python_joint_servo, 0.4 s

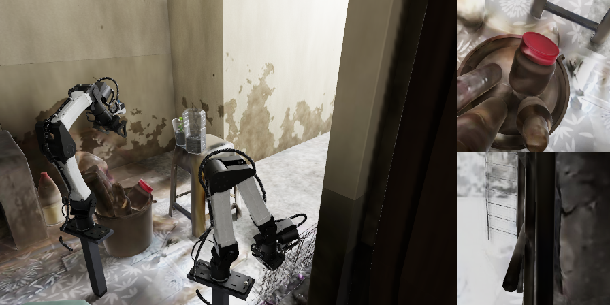R joints -47 84 18 -11 -17 -21, 172 -412 296, 36 5 -93, -37 -91 -19, 16. L joints 13 76 99 -83 6 11, 275 350 661, 51 2 -86, 2 -100 -1, 94. Camera -665 -637 1107, 84 39 -39, 42 -91 0
right.servo_j([-0.823, 1.472, 0.316, -0.194, -0.304, -0.374])
right.gripper.move(0.016)
left.servo_j([0.235, 1.325, 1.728, -1.447, 0.098, 0.191])
left.gripper.move(0.094)

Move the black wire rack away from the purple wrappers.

right.servo_j([-0.831, 1.414, 0.358, -0.284, -0.331, -0.374])
right.gripper.move(0.000)
